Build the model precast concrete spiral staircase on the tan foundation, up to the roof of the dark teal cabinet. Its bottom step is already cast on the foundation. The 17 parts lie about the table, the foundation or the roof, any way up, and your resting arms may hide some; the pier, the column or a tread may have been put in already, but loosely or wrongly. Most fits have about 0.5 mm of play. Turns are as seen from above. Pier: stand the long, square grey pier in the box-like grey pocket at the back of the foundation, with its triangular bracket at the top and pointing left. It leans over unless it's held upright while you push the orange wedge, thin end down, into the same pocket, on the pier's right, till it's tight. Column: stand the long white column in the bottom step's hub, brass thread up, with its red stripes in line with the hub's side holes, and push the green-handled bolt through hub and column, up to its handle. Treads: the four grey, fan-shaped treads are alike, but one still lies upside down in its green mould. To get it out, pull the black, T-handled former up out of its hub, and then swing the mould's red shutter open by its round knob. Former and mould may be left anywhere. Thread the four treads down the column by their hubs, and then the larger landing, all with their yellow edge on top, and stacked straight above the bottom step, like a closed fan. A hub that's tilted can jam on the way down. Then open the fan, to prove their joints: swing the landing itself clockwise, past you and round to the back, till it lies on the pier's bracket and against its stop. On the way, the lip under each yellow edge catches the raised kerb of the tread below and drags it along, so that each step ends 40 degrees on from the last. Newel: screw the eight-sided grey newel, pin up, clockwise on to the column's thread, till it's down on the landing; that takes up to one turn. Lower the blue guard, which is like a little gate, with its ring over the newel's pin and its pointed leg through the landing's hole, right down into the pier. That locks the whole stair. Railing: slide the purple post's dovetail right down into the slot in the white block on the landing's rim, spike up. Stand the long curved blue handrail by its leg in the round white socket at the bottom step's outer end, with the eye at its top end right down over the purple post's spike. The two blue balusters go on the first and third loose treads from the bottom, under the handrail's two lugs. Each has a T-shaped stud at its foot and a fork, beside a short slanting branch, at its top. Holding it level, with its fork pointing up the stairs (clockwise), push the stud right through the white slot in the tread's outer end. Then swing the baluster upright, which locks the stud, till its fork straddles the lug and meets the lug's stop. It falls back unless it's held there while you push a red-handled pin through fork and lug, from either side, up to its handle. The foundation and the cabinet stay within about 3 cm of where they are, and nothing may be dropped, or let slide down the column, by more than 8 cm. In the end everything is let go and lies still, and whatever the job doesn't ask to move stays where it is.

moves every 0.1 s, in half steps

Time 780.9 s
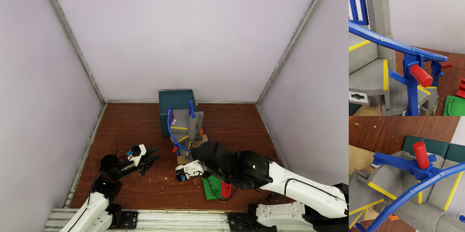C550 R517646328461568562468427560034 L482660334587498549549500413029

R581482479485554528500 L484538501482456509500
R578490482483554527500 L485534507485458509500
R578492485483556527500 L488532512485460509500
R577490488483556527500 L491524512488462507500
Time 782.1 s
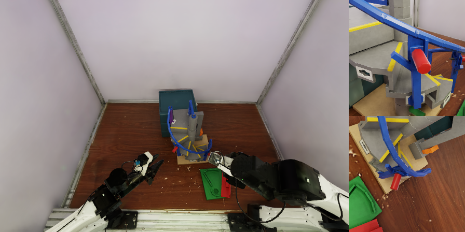C550 R546643319474569567545447572034 L485664331572506569569499428029

R559502508487552532500 L499492506
R555508509486550530500 L500492504
R550516509484546531500 L499492503
R546524509483544529500 L499490503
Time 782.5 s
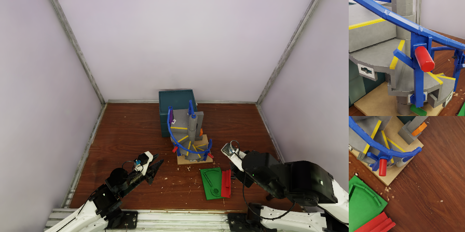C550 R555644320479569569568460561034 L484664332571507570570498428029

R541528510481542530500 L500488500
R533526512483538534500 L500490500
R529526517484538535500 L500492500
R525528522486534534500 L500496500
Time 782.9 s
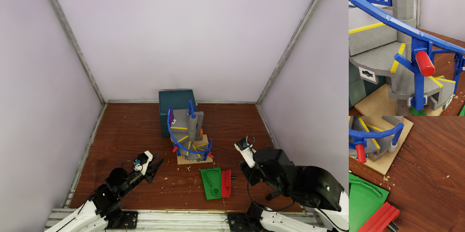C550 R564649321485572568586476545034 L484663332571506570570498429029

R523528526486532534500
R521526527489528532500
R509518523494518525500
R503514520495510519500
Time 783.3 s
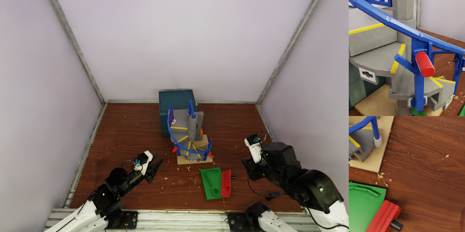C550 R571654324488574566596491528034 L484663332571506570570498429029

R501510521498508515500
R508510521497510514500
R509508518497510511500
R504504514501506509500
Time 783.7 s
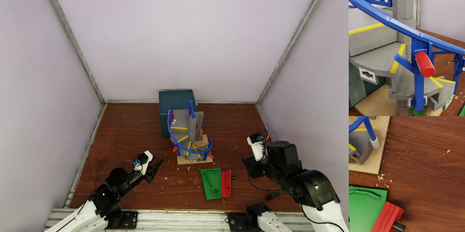C550 R573656325488575565598497521034 L484663332571506570570498429029

R503504512500506507500
R507506512500506504500
R511506514499510503500
R513506513499510503500
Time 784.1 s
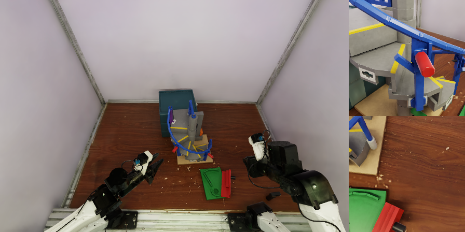C550 R574657326489576565598499518034 L484663332571506570570498429029

R507502512499506503500
R505500511
R502500511
R501500509
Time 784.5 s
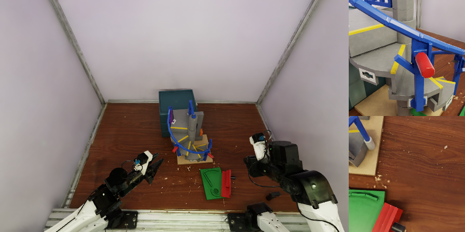C550 R575658326489576564599500516034 L484663332571506570570498429029

R502500511
R501498509
R501498509
R500500507
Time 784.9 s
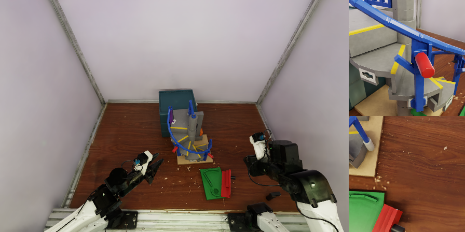C550 R575658327489576565599500516034 L484663332571506570570498429029

R500500504
hold
hold
hold
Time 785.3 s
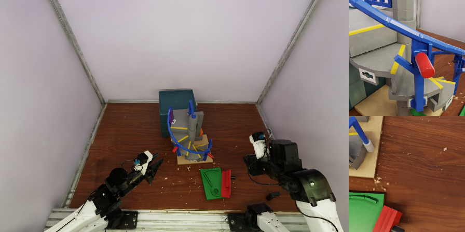C550 R575658327490576565599500516034 L484663332571506570570498429029

hold
R500500500500500500540 L500500500500500500540
R500500500500500500540 L500500500500500500540
R500500500500500500540 L500500500500500500540
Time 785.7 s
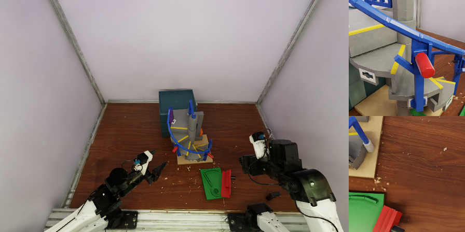C550 R575658327490576565599500516079 L484663332571506570570498429072

R500500500500500500526 L500500500500500500531
R500500500500500500516 L500500500500500500522
L500500500500500500507
hold
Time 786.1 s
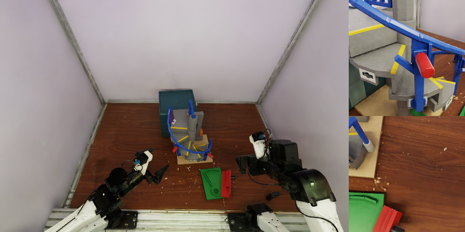C550 R575658327490576565599500516099 L484663332571506570570498429098

hold
hold
hold
hold
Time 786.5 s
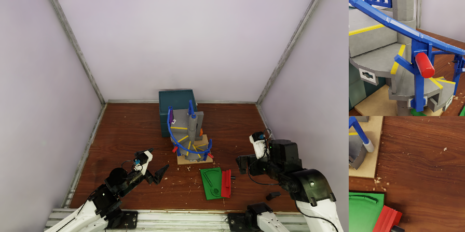C550 R575658327490576565599500516099 L484663332571506570570498429098

hold
hold
hold
hold
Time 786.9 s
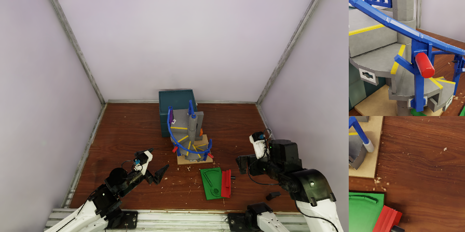C550 R575658327490576565599500516099 L484663332571506570570498429098

hold
hold
hold
hold
